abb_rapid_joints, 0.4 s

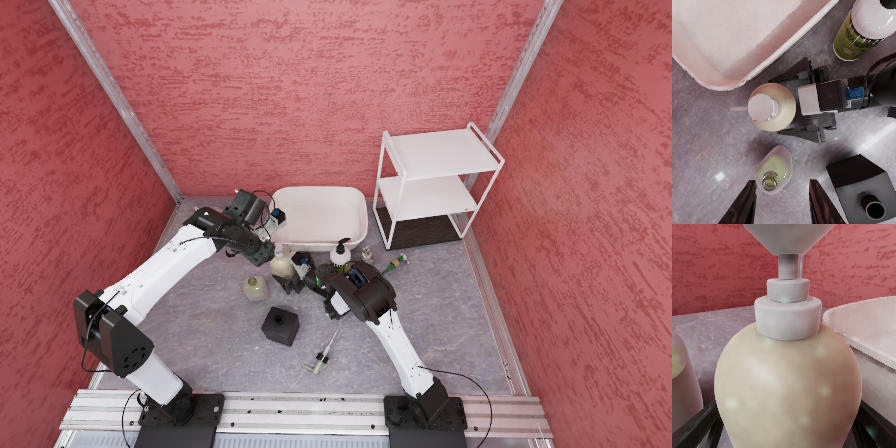R joints 38 144 64 77 -22 -1, 408 93 46, 50 86 -4, 86 -50 2, 90. L joints -29 97 94 -63 0 12, 349 116 215, 35 -19 -92, -63 -77 -9, 37. Camera -110 -89 898, 64 1 -77, 1 -100 0
T_ROB_R: MoveAbsJ [38.4,143.7,64.5,76.9,-21.7,-1.2], vmax, fine, tool0;
T_ROB_R: g_MoveTo 90.4;
T_ROB_L: MoveAbsJ [-28.8,96.5,93.5,-63.0,-0.3,11.8], vmax, fine, tool0;
T_ROB_L: g_MoveTo 37.4;

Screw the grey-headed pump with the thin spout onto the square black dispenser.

T_ROB_R: MoveAbsJ [37.0,132.0,55.5,70.7,-23.1,-1.3], vmax, fine, tool0;
T_ROB_R: g_MoveTo 91.2;
T_ROB_L: MoveAbsJ [-38.2,92.3,98.4,-72.4,-3.2,-1.7], vmax, fine, tool0;
T_ROB_L: g_MoveTo 36.4;
